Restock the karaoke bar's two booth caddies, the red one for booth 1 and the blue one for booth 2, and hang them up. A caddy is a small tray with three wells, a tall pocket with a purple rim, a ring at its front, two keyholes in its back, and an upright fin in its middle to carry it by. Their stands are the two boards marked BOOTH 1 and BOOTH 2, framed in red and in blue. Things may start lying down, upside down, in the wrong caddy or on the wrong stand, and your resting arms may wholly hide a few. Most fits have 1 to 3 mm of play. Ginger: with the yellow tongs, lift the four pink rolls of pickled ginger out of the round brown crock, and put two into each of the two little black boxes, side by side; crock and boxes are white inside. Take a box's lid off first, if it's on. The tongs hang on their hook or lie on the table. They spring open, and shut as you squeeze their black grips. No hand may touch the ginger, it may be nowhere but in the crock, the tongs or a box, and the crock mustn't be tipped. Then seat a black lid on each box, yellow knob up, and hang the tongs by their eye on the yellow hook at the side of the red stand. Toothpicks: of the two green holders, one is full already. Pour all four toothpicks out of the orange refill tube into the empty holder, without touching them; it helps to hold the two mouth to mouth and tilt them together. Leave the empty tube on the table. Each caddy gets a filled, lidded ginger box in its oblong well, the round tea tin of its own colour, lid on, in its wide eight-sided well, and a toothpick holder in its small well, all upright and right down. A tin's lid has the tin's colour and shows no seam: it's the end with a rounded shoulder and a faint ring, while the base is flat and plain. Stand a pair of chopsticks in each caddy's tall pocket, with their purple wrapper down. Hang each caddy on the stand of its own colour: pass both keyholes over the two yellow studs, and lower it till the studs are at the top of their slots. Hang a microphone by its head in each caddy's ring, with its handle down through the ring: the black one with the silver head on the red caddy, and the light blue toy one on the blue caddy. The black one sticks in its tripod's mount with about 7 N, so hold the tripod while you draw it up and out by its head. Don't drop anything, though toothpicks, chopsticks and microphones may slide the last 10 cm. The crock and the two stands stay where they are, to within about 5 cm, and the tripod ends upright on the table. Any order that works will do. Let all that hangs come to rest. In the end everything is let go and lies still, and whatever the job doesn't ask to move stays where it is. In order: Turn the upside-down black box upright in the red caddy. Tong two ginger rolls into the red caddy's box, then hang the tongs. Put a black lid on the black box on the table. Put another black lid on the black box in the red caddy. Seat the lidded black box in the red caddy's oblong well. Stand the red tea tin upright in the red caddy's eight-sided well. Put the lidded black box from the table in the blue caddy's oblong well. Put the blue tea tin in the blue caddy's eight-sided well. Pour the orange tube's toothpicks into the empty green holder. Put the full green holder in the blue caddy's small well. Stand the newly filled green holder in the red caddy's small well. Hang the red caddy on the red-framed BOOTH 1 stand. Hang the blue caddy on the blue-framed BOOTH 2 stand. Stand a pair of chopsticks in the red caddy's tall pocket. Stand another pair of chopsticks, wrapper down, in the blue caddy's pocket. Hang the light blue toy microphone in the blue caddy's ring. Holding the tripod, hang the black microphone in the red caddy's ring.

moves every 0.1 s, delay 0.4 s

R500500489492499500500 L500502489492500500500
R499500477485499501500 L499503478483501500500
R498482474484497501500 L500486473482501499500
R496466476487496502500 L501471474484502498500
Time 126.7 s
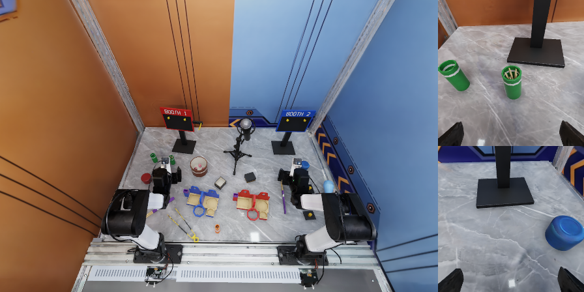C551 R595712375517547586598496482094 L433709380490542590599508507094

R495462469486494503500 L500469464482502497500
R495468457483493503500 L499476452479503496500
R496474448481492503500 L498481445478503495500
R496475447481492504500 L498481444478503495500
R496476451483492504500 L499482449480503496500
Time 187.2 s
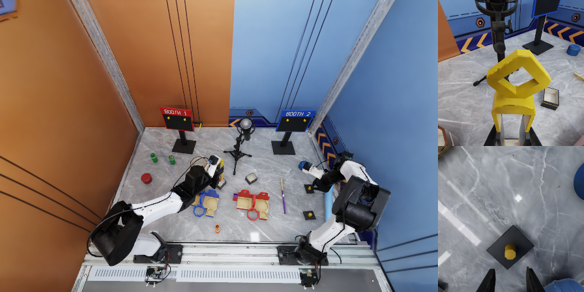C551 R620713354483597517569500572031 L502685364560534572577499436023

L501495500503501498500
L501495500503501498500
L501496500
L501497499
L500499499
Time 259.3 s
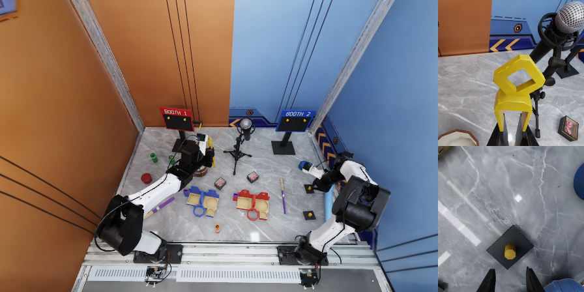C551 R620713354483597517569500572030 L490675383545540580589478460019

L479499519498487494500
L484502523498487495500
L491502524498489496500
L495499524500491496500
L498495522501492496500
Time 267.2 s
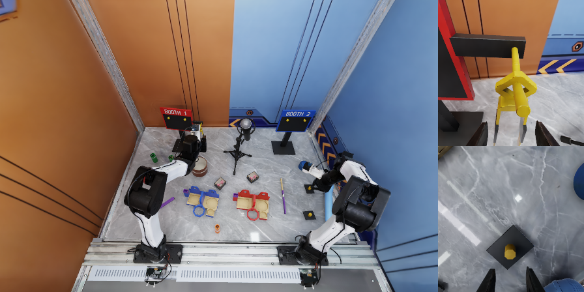C551 R620713354483597517569500572030 L475684414517530594599495484046

hold
hold
hold
hold
hold
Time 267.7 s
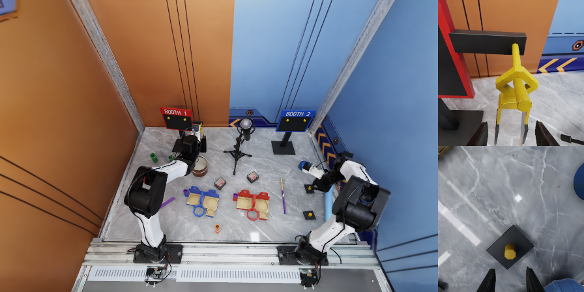C551 R620713354483597517569500572030 L475685414517530594599495484046

hold
hold
hold
hold
hold
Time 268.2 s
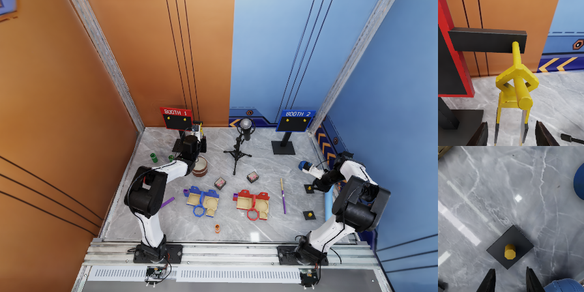C551 R620713354483597517569500572030 L475685414517531594599495484046

hold
R500507503500501500500
R500513505501502500500
R500513505
R498517503
R497516503
R497515502
R496514502
R496514502499500501500
R496513501
R496514500498500501500
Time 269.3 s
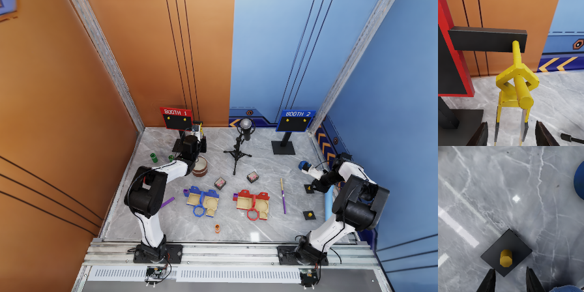C551 R621717355484597519570498571030 L475685414517531594599495484046

R495514499
R495511499
R496509499
R497507500
R498506500
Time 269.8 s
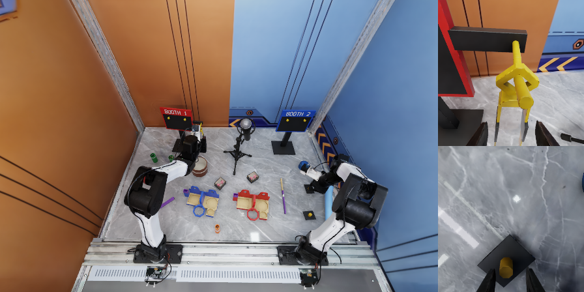C551 R620720355483597518570498571030 L475685414517531594599495484046

R497506499
R497506499
R498506499
R499504499
hold
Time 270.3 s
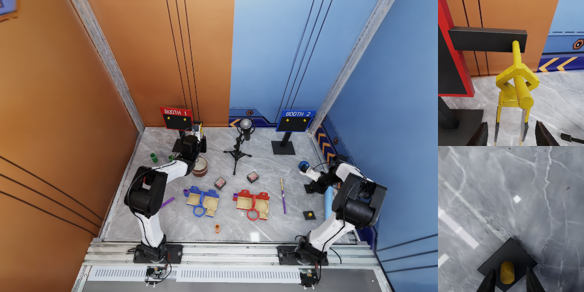C551 R620721355483597518570498571030 L475685414517531594599495484046

hold
hold
hold
R500500500499500500494
R500500500499500500494
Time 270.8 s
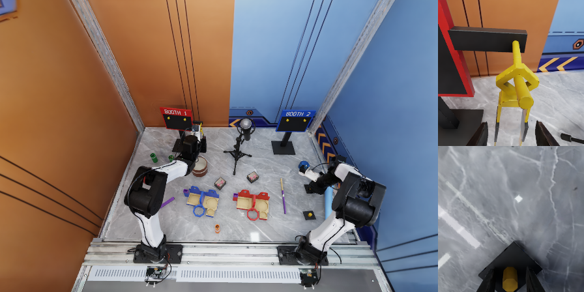C551 R619722355483597517570500571030 L475685414517531594599495484046

R500500499499500500488
R500499500499500500488
R501499500500500500489
R501499500500500500492
R501499500500500500493
R501499500500500500495
R501499500500500500495
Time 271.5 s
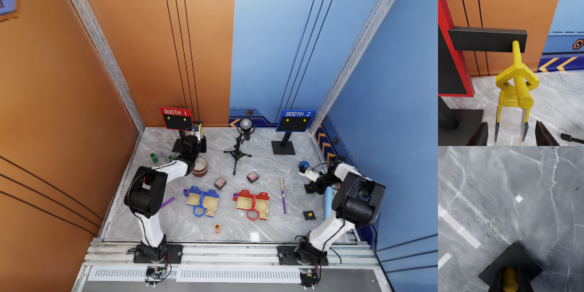C551 R619723355482597517570500571014 L475685414517531594599495484046

R501499500500500500504
hold
hold
R501499501
R501499501
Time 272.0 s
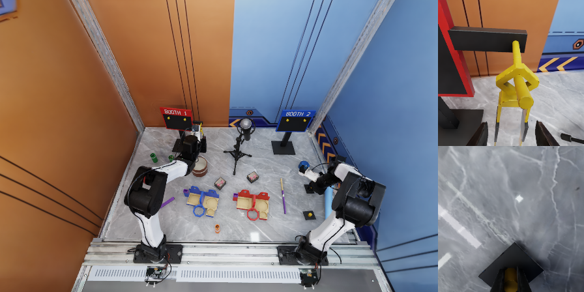C551 R619723355482597517570501571012 L475685414517531594599495484046

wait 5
R499488497498503501500 L499497491
R498477493495507502500 L499494482499500501500
R489467498496513500500 L497491474
R480462502497518499500 L496488472
R480468502498515499500 L496493479
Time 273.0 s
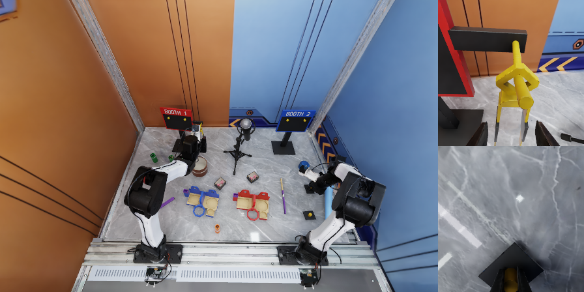C551 R619722355482597516570501571012 L475685414517531594599495484046

R474473505499514499500 L492504481495497502500
R470479505499513499500 L490514480491495503500
R463480506499513498500 L488518476488494504500
R458479508500512498500 L486515474487493503525
R460480508501512498500 L483512474486492503525
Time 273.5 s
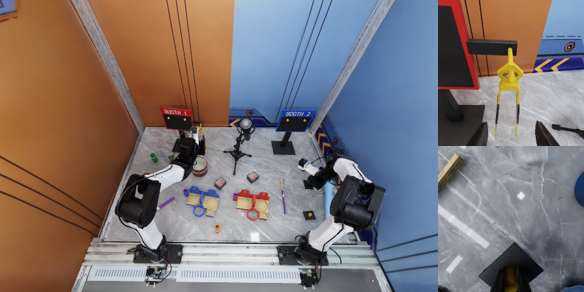C551 R614712357484598515578503562012 L474680406518530594598495483046

R462481508501513499500 L481512474485491503513
R476485505501511499500 L485513480487493503500
R475486505502511499500 L480515481487493503500
R470486505502510499500 L473514481487492503500
R463485507502510498500 L466510480487491502500
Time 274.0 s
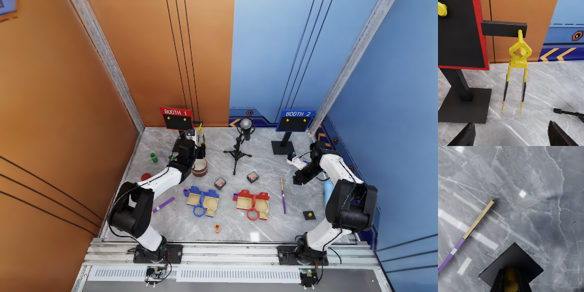C551 R598707360488598514584503554012 L471681398512540591599495489071

R471485506503508499500 L472506485490492502500
R473488505503509499500 L469510485490492501500
R471490503502510499500 L467514484488492501500
R463489505502510499500 L460515482487491501500
R470490505502508500500 L470512485490493501500
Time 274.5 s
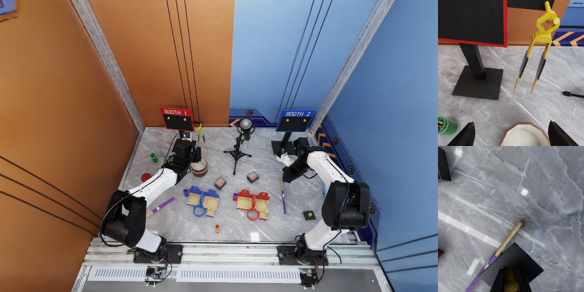C551 R584704361490599513588503548012 L464683392505552585600496496071

R472494503501509500500 L473515483490495500500
R471499501500510499500 L471518482489495500500
R463499501500510499500 L463522479487493499500
R470499501500507500500 L472519482489495500500
R471499501500508500500 L475522481489496500500
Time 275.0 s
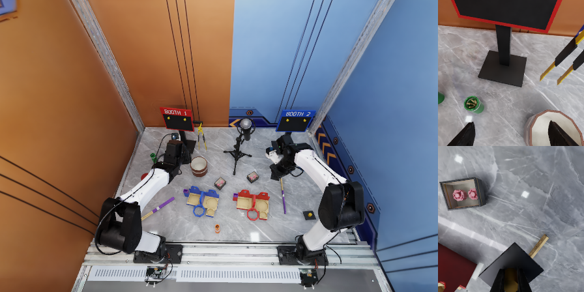C551 R570701362491598515591502542012 L451685388496560580600497507071

R470499500500510499500 L473524479488496499500
R462499500500510499500 L466526476487494499500
R470500499501507499500 L473520481489496500500
R472501498501508500500 L476521480489497500500
R471501497501509499500 L474523479488497499500
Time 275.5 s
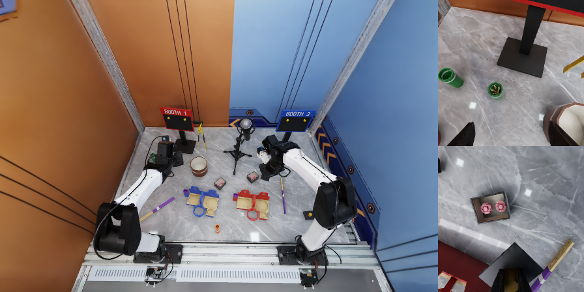C551 R557700362493599514593502536013 L440689384491568573599496515071

R463501498501509499500 L467526476487495499500
R455502495500508499500 L462529474486493499500
R457504494500508499500 L465531473485493498500
R466504495500509499500 L471531476485494498500
R467505494500509499500 L474533477485495497500
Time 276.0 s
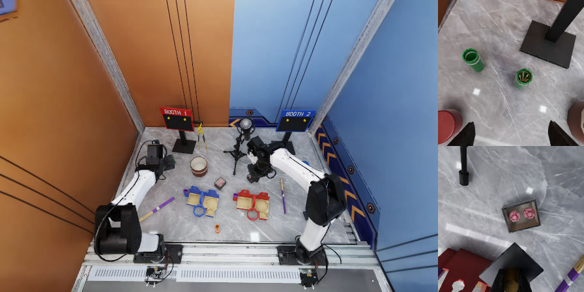C551 R543701360494599513595502530013 L427695379486575565597496525071

R465505494500510499500 L476534478485495497500
R471505495501509499500 L481529482487496497500
R469507494501508498500 L485526484488496497500
R469508495501509498500 L487524487489497497500
R476505499501507499500 L491518490491498498500
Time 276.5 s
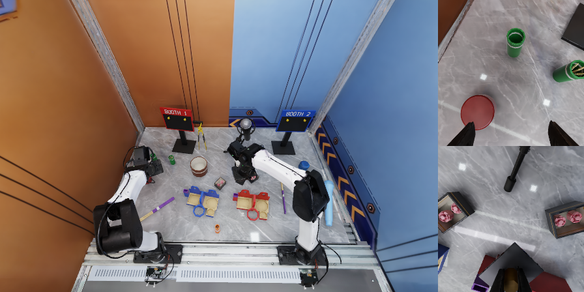C551 R526702357495599512597502524013 L412701372481582554593498537071

R478507498501507499500 L491516492492498498500
R481507499501507499500 L493513494493498498500
R484505501501506499500 L494511495494499498500
R485507501501505499500 L494512494493498498500
R486507500501505499500 L495512494493498498500
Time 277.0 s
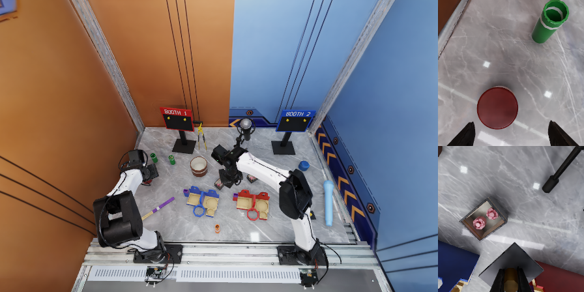C551 R512705354496599511598502518013 L406709368480587545590499543071

R489506501501504499500 L496511495494498498500
R490506503501504499500 L496512494494498498500
R492507504501504498500 L496511494493498498500
R493506504501504499500 L496511494493498498500
R495507505501504498500 L496511495494498498500
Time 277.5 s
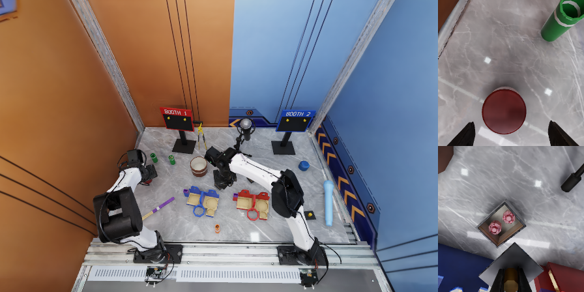C551 R505707354496599511599502513013 L404711368480589541589499545071

R498506506501503498500 L497511494494497498500
R498506507502503499500 L497511494494497498500
R500505505 L497511496494497498500
R500503504 L497511496494497498500
R501503504 L497510495494498498500
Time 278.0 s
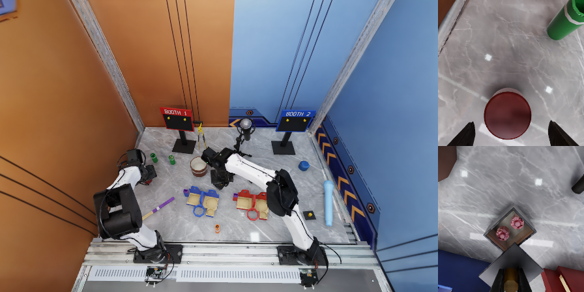C551 R502709355497599510600502509013 L403713368481590539589499546071

R501503504 L497509494495498499500
R501503504 L498508493495498499500
R500503504 L499507494495498499500
R501503503 L499507494495498499500
R501503502 L499507494495499499500
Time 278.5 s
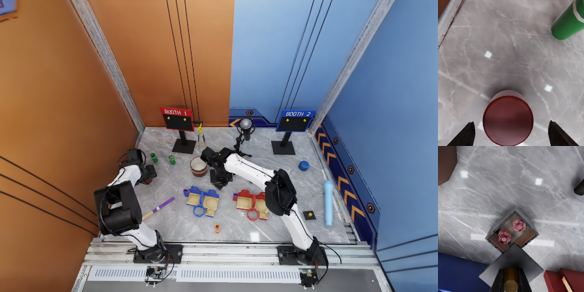C551 R502709356497599510600502507013 L402714369481591536588499547071

R501502502 L498506494496499499500
L498504495497499500500
L498502497
hold
hold
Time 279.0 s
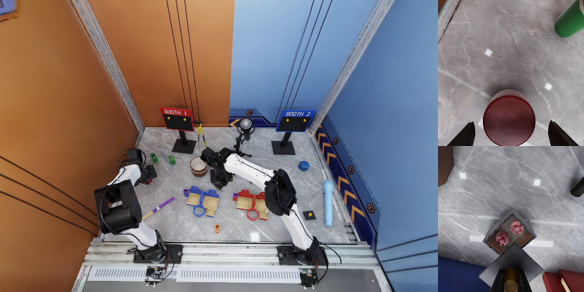C551 R502710356498599511600501506013 L403715368482592534588499548071

hold
hold
hold
hold
hold
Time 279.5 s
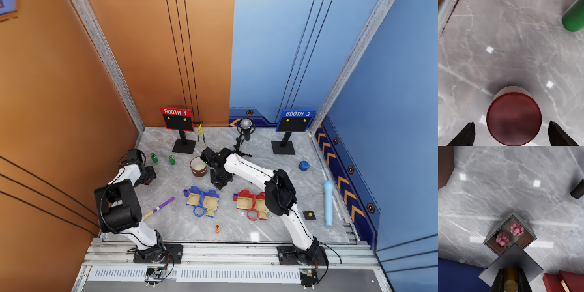C551 R502710357499599512600501506013 L402716367482593532587501549071

R499504502499499499500
R497506505
R497506507
R496501508
R496496508
R496494509501499503500
R498495510
R498497510
R498497509
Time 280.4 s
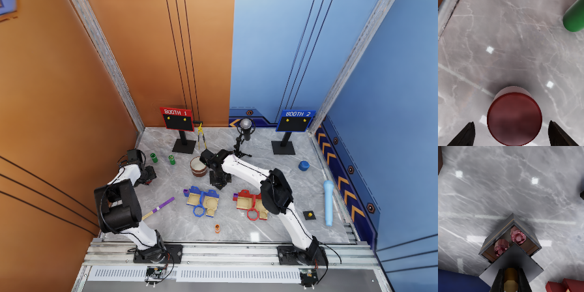C551 R502714357501600510600499506013 L402716367481593532587501549071

R497497508
R497496508
R497497508
R498498508
R498499507
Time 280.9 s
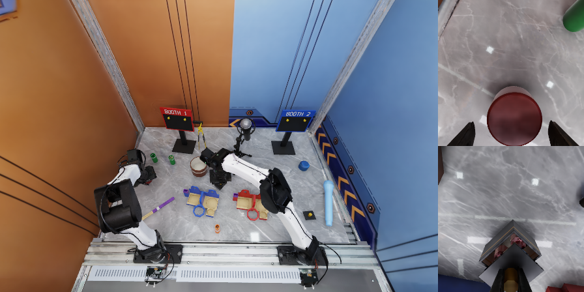C551 R502715359500599510600499506013 L402716367481593532587501549071

R498500507
R499500507
R499500506
R500500505
R500500504
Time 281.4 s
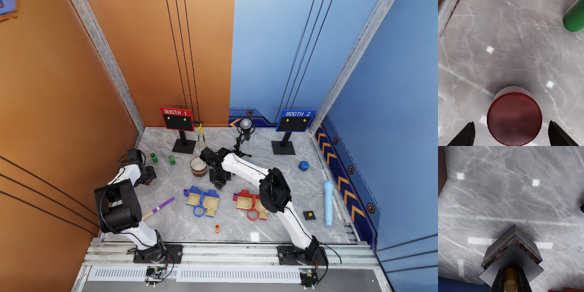C551 R501715360500599511600499507013 L402716367481593532587501549071

R500500504
R500500504
R500500503
hold
hold
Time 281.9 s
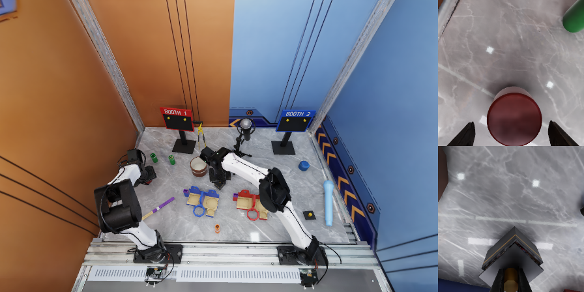C551 R501715361500599511600500507013 L402716367481593532587501549071

hold
hold
R499500500500500500514
R499500500500500500512
R499500500500500500508
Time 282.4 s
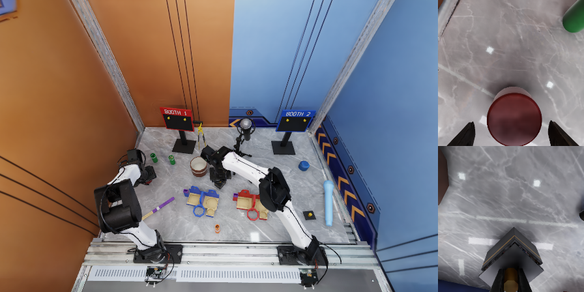C551 R501715362499599510600500507013 L402716367481593532587501549071

R499496500
R499495500
R499495500
R499495501
R499495500
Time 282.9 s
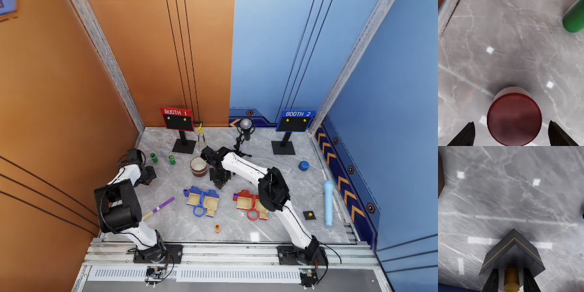C551 R501716362499600509600500507024 L402716367481593532587501549071

R499496500
R499497500
R500497500
R500497500
R500497500
R500497500
R500497500
R500497500
R500497500
R500497500
R500497500
R502489496500500499500
R504481492498500498500
R503473492
R502470493500499499500
R510468493500499500506
R518468492501499500506
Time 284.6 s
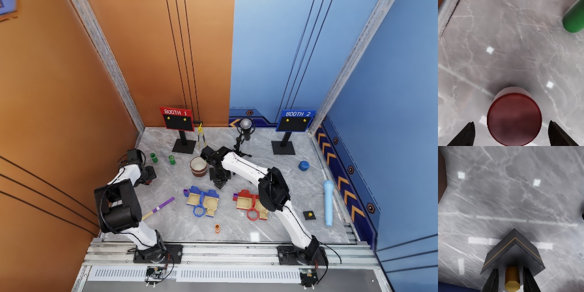C551 R501715362499600510600500507024 L402716367481593532587501549071

R528470489501500500500
R536475486500501499500
R540483486500502498500
R540489488500505498500
R540493486500506498500
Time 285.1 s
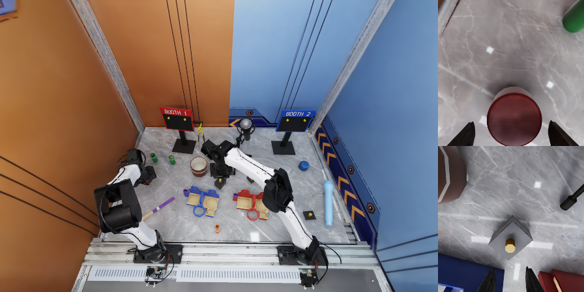C551 R503702361497599512600502508030 L402716367481593532587501549071

R540494487501508498500
R527497493501506499500
R528498494502508499500
R532501493502510498500
R541502488502513497500
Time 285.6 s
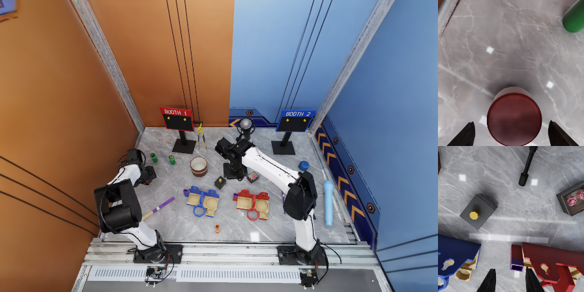C551 R519693353498599511600502503030 L402716367481593532587501549071

R531500493502511497500
R531500494503512498500
R534503492502513497500
R543507486501515496500
R532504492502511497500
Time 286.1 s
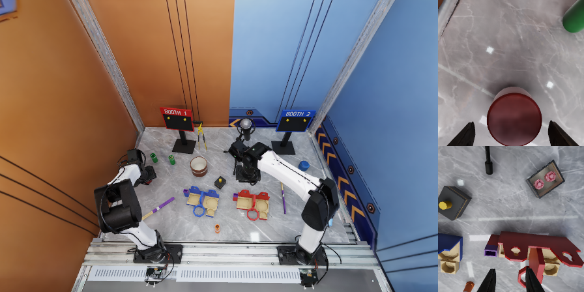C551 R531690348499599513600502493030 L402716367481593532587501549071

R532504492502512497500
R534507491502513496500
R543510487501515496500
R546509486502515496500
R545509487503515496500
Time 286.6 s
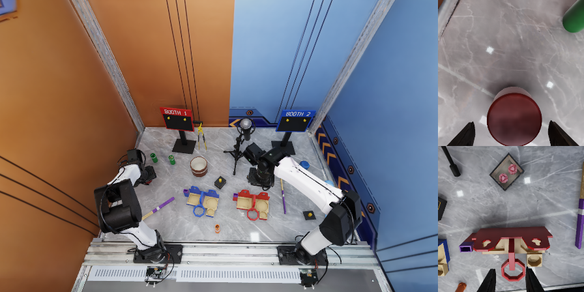C551 R544687343500599516598503479030 L402716367481593532587501549071

R543510487503515496500
R543514487502514495500
R543515488502513495500
R542516488501512495500
R542517489501509496500
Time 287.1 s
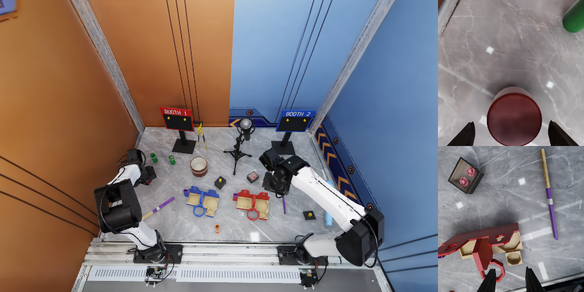C551 R559689336504598519593503463030 L402716367481593532587501549071

R542519489501507496500
R540519489501505496500
R538520489501503496500
R538522490500501496500
R535522491500500496500
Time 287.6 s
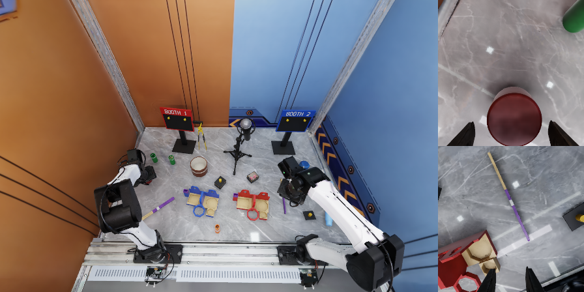C551 R576692330509597521585504447030 L402716367481593532587501549071

R533523491499499497500
R531524492499498498500
R521519496499497499500
R517519497499496499500
R515518499499496500500
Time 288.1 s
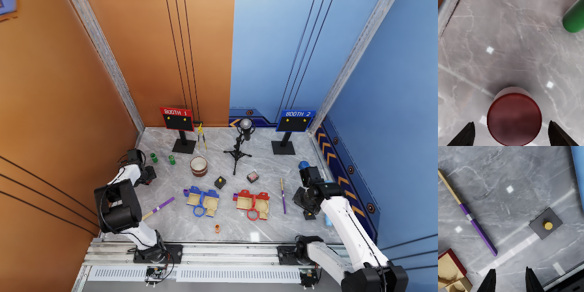C551 R592699323514597522579503438030 L402716367481593532587501549071

R513517499
R511516499499498500500
R508515500
R508515499499499500500
R507514499
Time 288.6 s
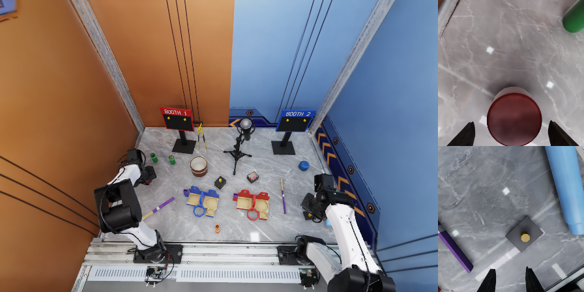C551 R602705320516596521577501436030 L402716367481593532587501549071

R505514501
R504514500499500501500
R503512501
R502513500498500501500
R501514499497500502500
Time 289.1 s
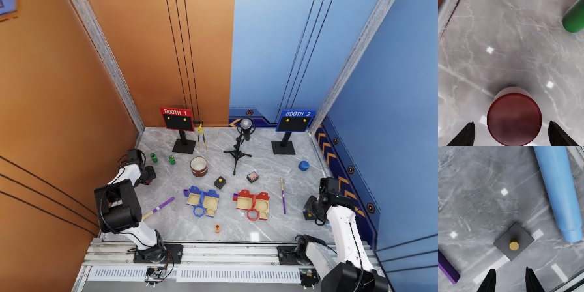C551 R605708319517596521576500436030 L402716367481593532587501549071

R500515498496500502500
R500512498497499502500
R499510499
R499508499
R499508499
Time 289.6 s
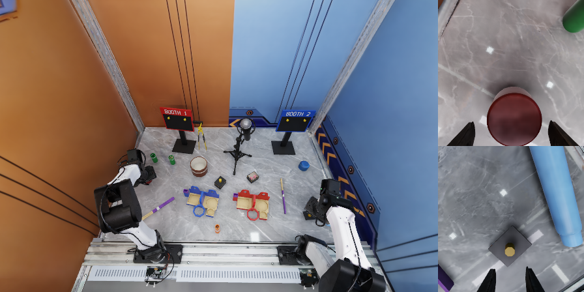C551 R607711318518596521576500435030 L402716367481593532587501549071

R499507500
R498508499
R498507499
R499505499
hold
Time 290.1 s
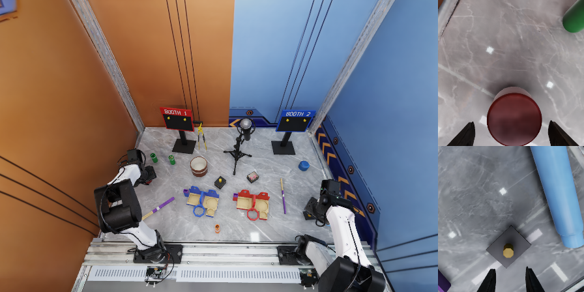C551 R607712318517596520576500435030 L402716367481593532587501549071

hold
hold
hold
hold
R501506504501501500500
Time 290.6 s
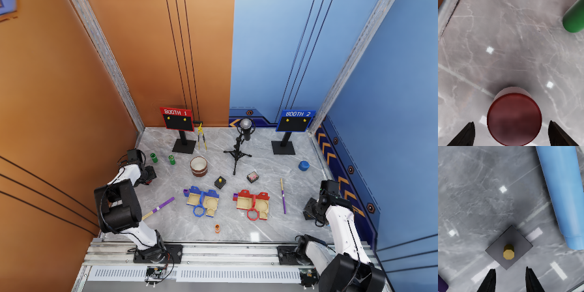C551 R607713318516597519576500436030 L402716367481593532587501549071

R501511508502500499500
R502510508
R502509508
R503507507
R502507506
R501507504501501500500
R501506504
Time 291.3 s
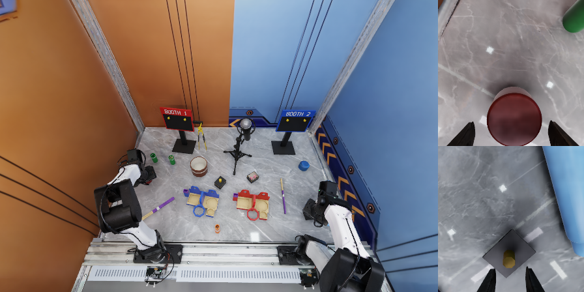C551 R607717318516597518576500436030 L402716367481593532587501549071

R501505504
R501506502500501500500
R501506501
R501505500
R501502500
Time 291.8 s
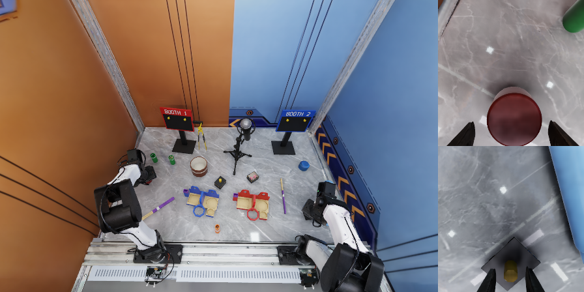C551 R607720319516597519576500436030 L402716367481593532587501549071

hold
hold
hold
hold
R500500501500500500494
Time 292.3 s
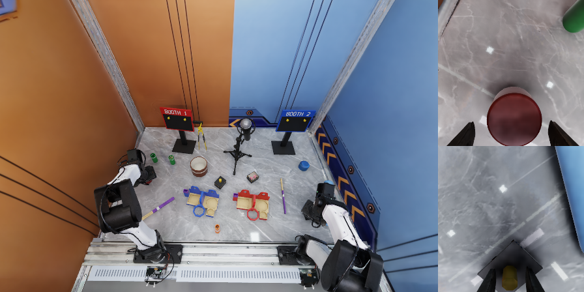C551 R607722319516597519576500435030 L402716367481593532587501549071

R500500501500500500494
R500500501500500500488
R500500500499500500488
R500500500499500500489
R500499501500500500492
R500499501500500500493
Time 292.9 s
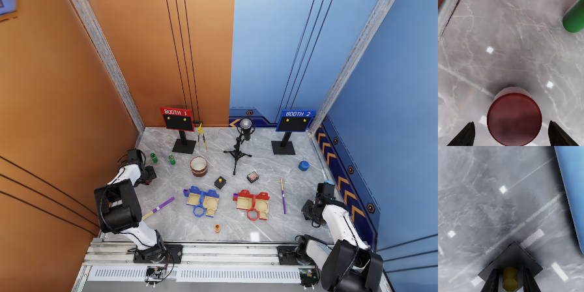C551 R607722320516597519576500435022 L402716367481593532587501549071

R500499501500500500495
R500499501500500500495
R500499501500500500504
hold
hold
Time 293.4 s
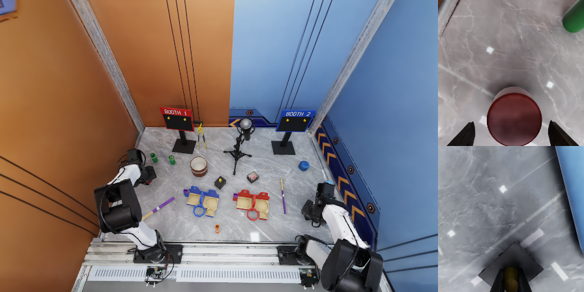C551 R607723319516597519576500435012 L402716367481593532587501549071

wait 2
R498488493497502501500
R495478487494503503500
R492464501497505501500
R489457516501507500500
R482464524501503500500
